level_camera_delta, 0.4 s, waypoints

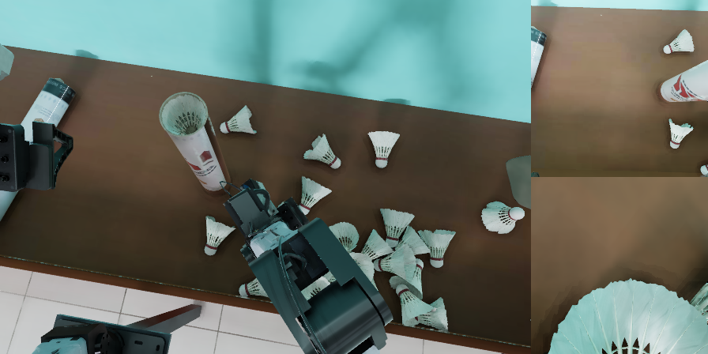R 45 858 135, 27 88 38, 76 -44 48, 70. L -279 423 160, 8 87 49, 99 -1 -15, 92. Camera 887, 0 97 26, 100 0 0

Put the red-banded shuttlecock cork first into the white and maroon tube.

R500503508500500500491 L500500500
